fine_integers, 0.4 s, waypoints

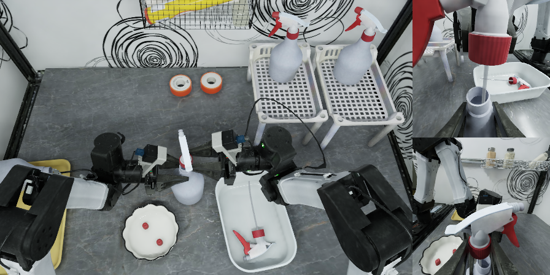R 317 25 203, -6 100 4, 100 5 5, 31. L 325 48 126, 2 -100 -8, -100 -2 0, 34. Camera 6 1 845, 50 -1 -87, -2 -100 0
31738,2537,20292,-11178,-12431,-12214,3128,32466,4770,12574,12825,-12586,11913,3432

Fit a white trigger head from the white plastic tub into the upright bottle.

31681,2742,16496,-10702,-13542,-13172,2489,32423,4741,12578,12785,-12624,11928,2736
